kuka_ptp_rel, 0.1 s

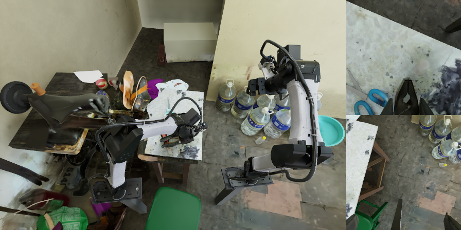R joints -12 77 100 -85 -6 -10, 275 -347 326, 49 2 -87, 1 -100 -1, 92. L joints -59 110 74 -34 -2 21, 231 -48 55, 22 -26 -94, -96 -21 -16, 27. Camera -200 50 905, 56 -3 -83, -10 -99 -3

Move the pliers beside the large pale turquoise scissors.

L: PTP_REL {A1 1.27, A2 -0.30, A3 0.98, A4 -1.00, A5 0.04, A6 -1.41}
L: GRIP(0.1)
